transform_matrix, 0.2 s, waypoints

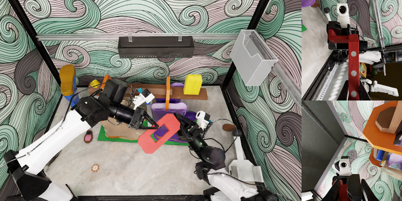R 249 -152 331, 61 61 51, 44 27 -86, 34. L 193 -62 361, -21 -90 -38, -44 -26 86, 14. Camera -127 -56 888, 64 1 -77, 0 -100 -1
right matrix: 0.657 0.439 0.613 0.249 -0.747 0.274 0.605 -0.152 0.098 -0.856 0.508 0.331; gripper: 0.034
left matrix: 0.873 -0.439 -0.215 0.193 -0.350 -0.256 -0.901 -0.062 0.340 0.861 -0.377 0.361; gripper: 0.014

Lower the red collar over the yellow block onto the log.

right matrix: 0.646 0.442 0.623 0.255 -0.756 0.251 0.605 -0.149 0.112 -0.861 0.496 0.327; gripper: 0.027
left matrix: 0.873 -0.437 -0.215 0.193 -0.350 -0.257 -0.901 -0.062 0.338 0.862 -0.377 0.361; gripper: 0.000
